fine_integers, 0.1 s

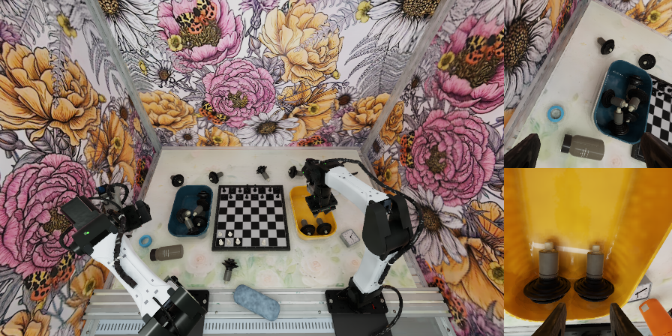R 291 -218 102, -10 -16 -98, 23 -96 13, 42. L 207 435 255, 69 9 -72, 35 -91 22, 92. Camera -129 61 887, 64 -1 -77, 0 -100 1
29135,-21773,10176,29703,3326,-1706,4232,20741,43480,25499,27767,6381,11430,9220

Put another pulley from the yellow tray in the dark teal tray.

27960,-22950,9548,29634,2592,-2432,4314,20739,43466,25520,27771,6360,11440,9220
